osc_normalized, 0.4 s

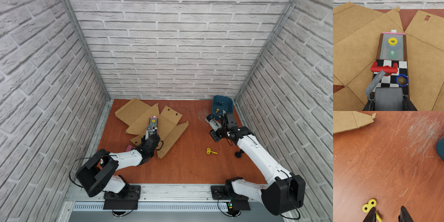R 300 -231 176, 52 14 -84, 53 -83 19, 29. L 322 160 100, 88 6 -48, 5 -100 -3, 30. Camera -124 64 901, 63 -1 -78, 0 -100 1

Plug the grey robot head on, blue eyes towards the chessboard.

[0.024, 0.155, -0.096, -0.147, -0.179, 0.383, 0.38, -0.001, -0.002, -0.005, -0.003, 0.000, -0.001, 0.48]
